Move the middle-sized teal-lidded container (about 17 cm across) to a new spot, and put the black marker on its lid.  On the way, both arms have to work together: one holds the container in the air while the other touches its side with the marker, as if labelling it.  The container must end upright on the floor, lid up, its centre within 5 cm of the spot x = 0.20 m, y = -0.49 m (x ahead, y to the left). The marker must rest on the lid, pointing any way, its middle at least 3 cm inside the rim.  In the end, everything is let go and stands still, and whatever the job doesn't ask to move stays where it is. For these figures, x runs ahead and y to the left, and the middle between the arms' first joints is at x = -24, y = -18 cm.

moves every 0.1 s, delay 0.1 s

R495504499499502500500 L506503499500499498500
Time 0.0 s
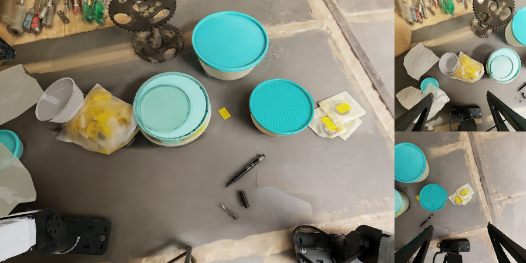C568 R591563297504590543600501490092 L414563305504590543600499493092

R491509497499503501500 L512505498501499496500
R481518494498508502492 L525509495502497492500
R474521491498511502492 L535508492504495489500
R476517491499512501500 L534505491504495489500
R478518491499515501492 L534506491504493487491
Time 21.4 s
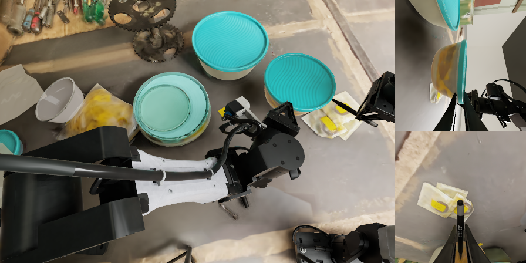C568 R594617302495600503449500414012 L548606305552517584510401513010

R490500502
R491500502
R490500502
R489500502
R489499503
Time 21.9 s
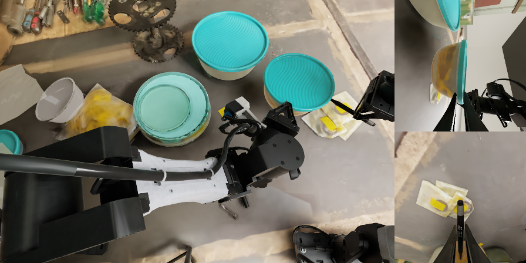C568 R593617302495600502449499414012 L547606305551517584511401513010

R488499503
R487500503
R487500503
R486500503
R486500504
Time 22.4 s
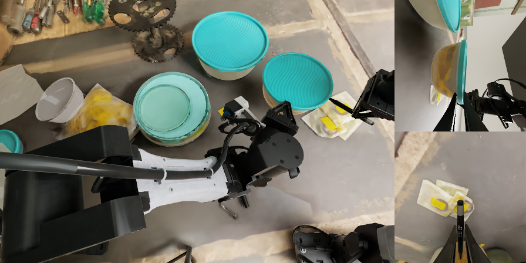C568 R592617303497600502448500414012 L547606305550517585511401513010

R500500500500500500490
R500500500 L502499499
L502499498
R496500500 L502499498
R499500499 L502499499
R501500497 L502499499
R507500494 L502499499
R511500490
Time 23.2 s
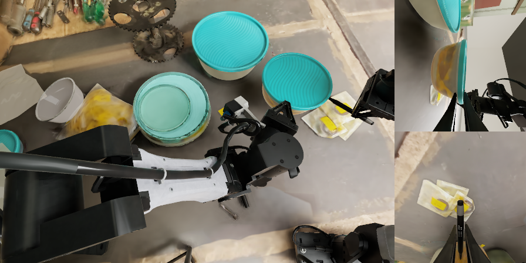C568 R593617303497600502448500415012 L547607305551517584510401513010

R515498487
R516495484500497501490 L498499502
R513484485500493500490 L500500505
R508473486500490499490 L503502508
R504459496502486497490 L511505516501499500491
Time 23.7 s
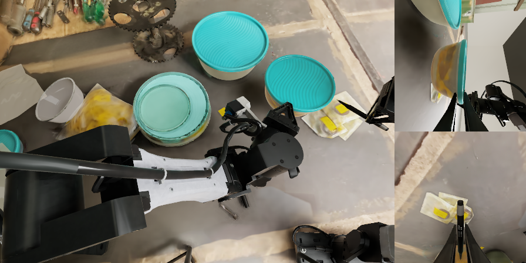C568 R600616298496600498448497414012 L548607305553518583511402514010

R503451504504484495490 L519505524
R502462505504487495490 L517500520
R498472510503487495490 L517500527502501500491
R493479514501486496490 L521502532
R492484515500487496490 L520502529
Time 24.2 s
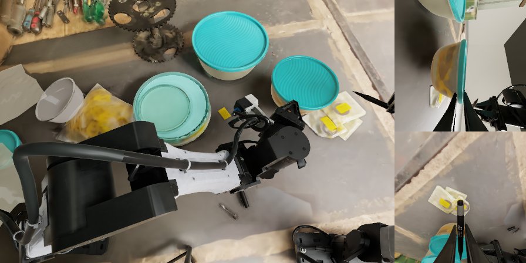C568 R601602300499600501461500408012 L555612310554518582511402514010

R488497522498486496490 L520505529502502501491
R485505528497485496490 L523506529502502501491
R487505522497488497490 L519502524502502500491
R486505524497488496490 L514503521
R486504529498487495490 L512505519
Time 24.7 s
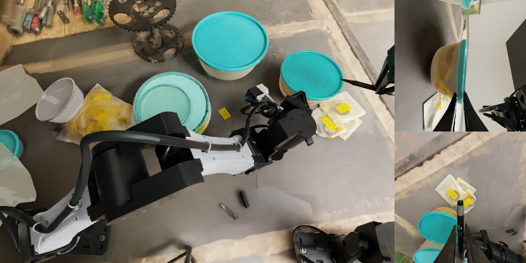C568 R596601310502600501476501403012 L563618319556519581512402514010

R487505524499488496490 L510501516
R486507523497488496490 L505503514502500500491
R486506529498487496490 L503503513
R487505525498488496490 L501503512
R485508524497487496490 L500504511
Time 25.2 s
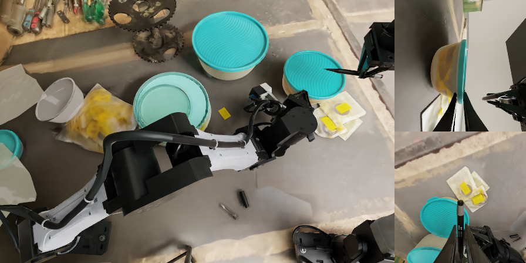C568 R591603323506600501490501401012 L567621322557517580511402513010

R485506528498486496490 L499505510
R487505524499488496490 L499505510
R485508524497487496490 L499505509
R484508527497486495490 L498504509
R487507523498489496490 L498504509
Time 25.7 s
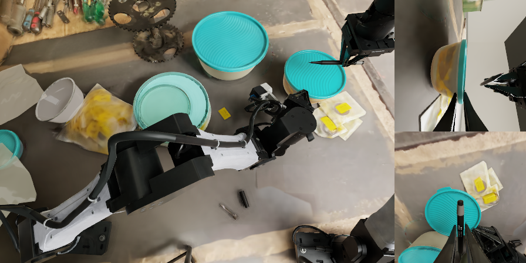C568 R586606334509600501503500400012 L567621322557516580510401513010

R488512517498490496490 L498504509
R490512515498491497490 L498504509
R492509512498492497490 L497504508
R492515506498493497490 L497503506
R494517502498495498490 L497503504
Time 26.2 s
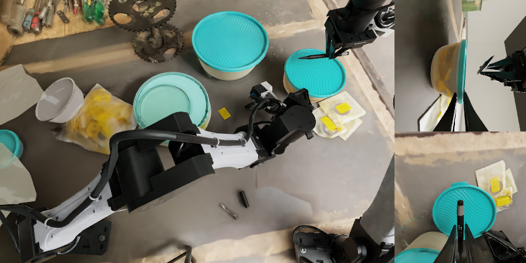C568 R582610342511599501513500401012 L567621323558516580511401512010

R495516499498496498490 L497503503
R495516496497497498490 L497503503
R495515495497497498490 L497503503
R495514495497497498490 L498503502
R495511495497497499490 L498503502
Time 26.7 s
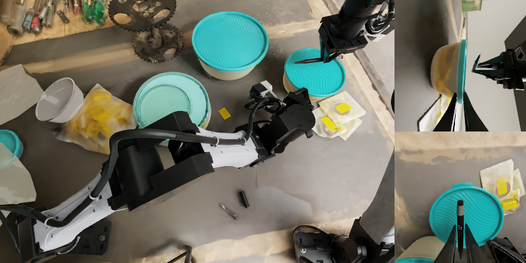C568 R582615343512599502514500401012 L567621324558516580511401512010

R494510495498497499490 L498503502
R494511495498497499490 L498503501
R494509494497497499490 L498503501
R494504495498497499490 L498503501
R495504496498497499490 L498503501
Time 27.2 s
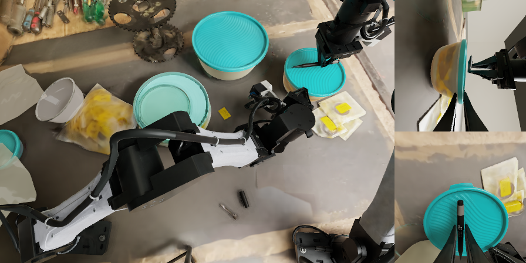C568 R582619343512599501514499401012 L567621324558516580511401512010

R495504496498497499490 L498502501
R494504496498497499490 L498502501
R495504496498498499490 L498502501
R495504495498498499490 L498502501
R494504496498498499490 L498502501
R494504495498498499490 L498502501
R495502496 L498502501
R498500498 L498502501
R499499499 L498502501
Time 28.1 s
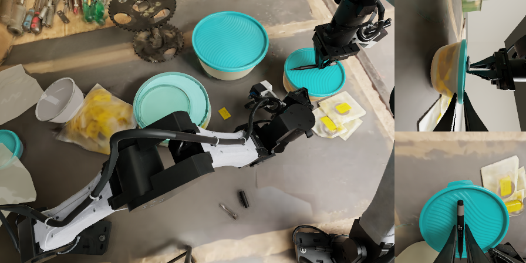C568 R581620342513599499516497401012 L567621324558516580511401512010

R499499499 L498502501
L499502501
L499502501
L499502501
L499502501
L499502501
L499502501
L499501500
hold
L499501501
L499501501
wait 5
L499501500501500501534
L499501500501500501534
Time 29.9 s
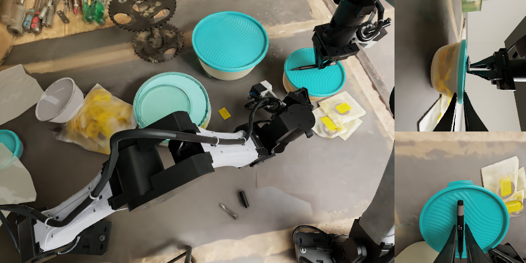C568 R581620342513599499517497401012 L567622324556516581512401512016

L502499498500502499521
L510494489499506496500
L514494484498508496500
L513494486498507496500
R500499500501500500519 L509494484499507496500
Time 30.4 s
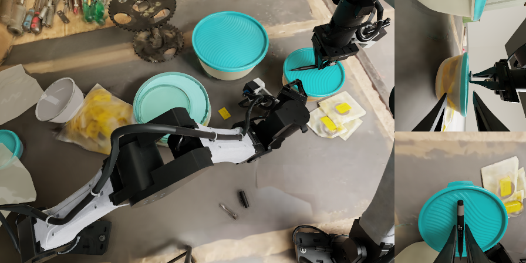C568 R581620342513599499517497402012 L563624329551517584514402511042

R500499500501500500519 L505493483499505497500
R500498500501500500514 L495493478499503499500
R500496502 L488486475
R500494502 L483471471500501497500
R501492501 L481463467500501496500
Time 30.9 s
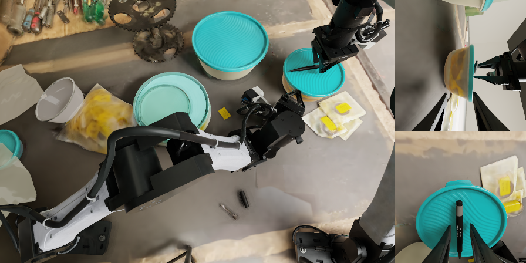C568 R581620341513599499517497402030 L562627321556519581516402512043

R501493501 L483458474501499495500
R500484501 L481451476501498494500
R500474499 L477450475501497495500
R500462496506500500500 L480456479501497495500
R499457492509500499500 L486463485501497495500
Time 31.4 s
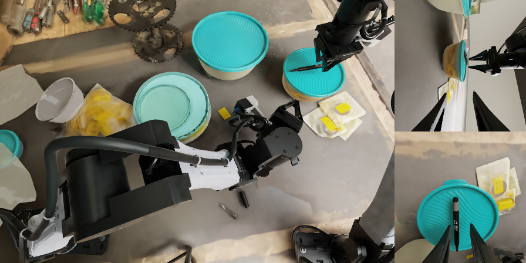C568 R581616340513599498517496402030 L555617309557519580516402512043

R499460488509500499500 L489474492501497496500
R499469486507500499500 L491483497500498497500
R499480486504501499500 L493484499500498497500
R499487488503501499500 L496482499500498497500
R499489491503501499500 L496481499501498496500
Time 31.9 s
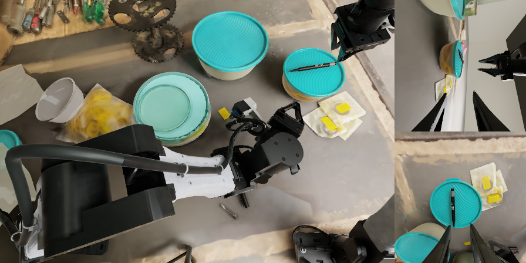C568 R580601334513599509518506402030 L553613306557518580515402512043

R500490493503501499500 L496481499501498496500
R501492494 L496481499501498496500
R501494495502501499500 L498484499500499497500
R501495496 L499490499
R501495496502501499500 L499498500
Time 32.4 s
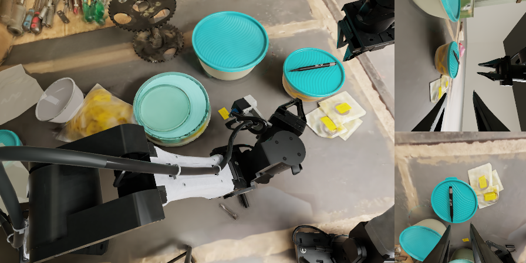C568 R580596331513598512518510402030 L552608306556516581512401511043

R500494496 L499503500
R500496496 L499504500
R501498498 L500503500
R501501499
R501502499
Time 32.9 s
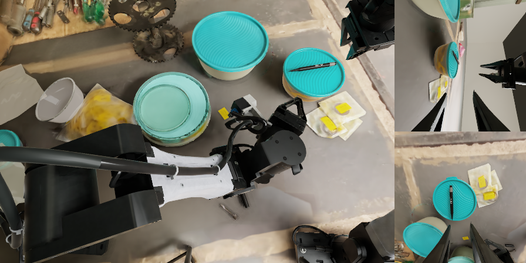C568 R580594330513598515518512402030 L552608305556516581512401511043

R501503499
R501503499
R501502499
R502501500
R502501500
R502501500
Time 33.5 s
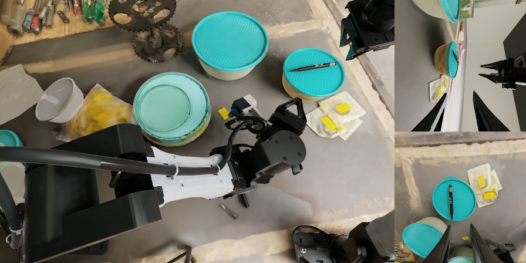C568 R580594330513598514518512402030 L552608305556516581512401512043

hold
hold
hold
hold
hold
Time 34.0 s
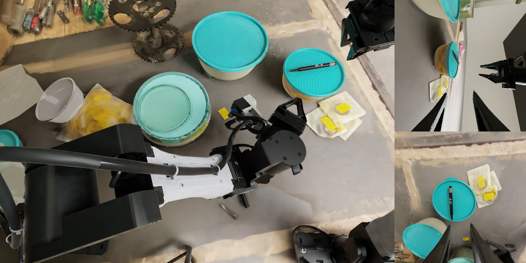C568 R580594330514598514517512402030 L552608305556516581512401512043

hold
hold
hold
hold
hold
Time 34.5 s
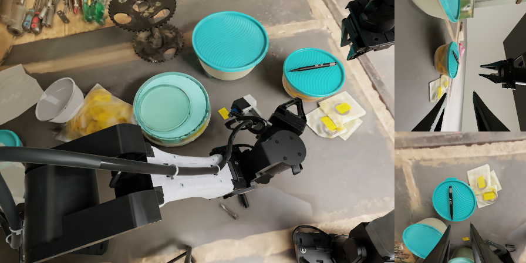C568 R580594330514598514517512402030 L552608305556516581512401512043

hold
hold
hold
hold
hold
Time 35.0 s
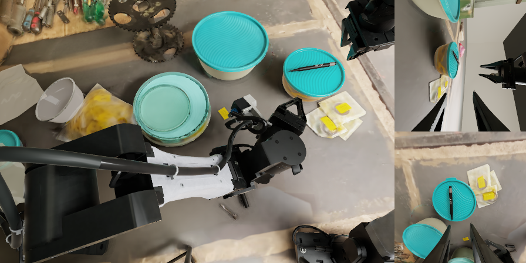C568 R580594330514598514517512402030 L552608305556516581512401512043

done
